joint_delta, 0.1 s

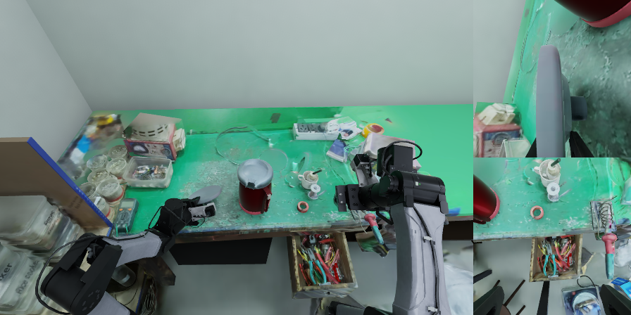R joints -14 77 99 -85 -5 -12, 274 -359 309, 46 -1 -89, -2 -100 0, 92. L joints -25 95 37 34 0 62, 402 128 103, 83 -38 -42, -53 -25 -81, 25. Camera -69 -31 872, 68 1 -74, -1 -100 -2

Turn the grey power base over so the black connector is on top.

L505503502518513426475
